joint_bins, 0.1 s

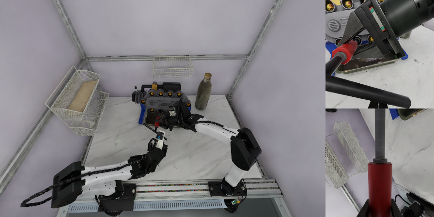R joints 39 101 74 -8 -33 90, 328 80 208, 20 86 -48, -44 -36 -82, 24. L joints -68 66 30 12 -46 -14, 229 55 195, 90 -32 -29, -35 -94 -6, 0. Camera -118 58 881, 64 -1 -77, -2 -100 0

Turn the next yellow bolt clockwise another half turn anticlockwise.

129 126 127 127 126 128 0 116 110 128 104 117 120 0
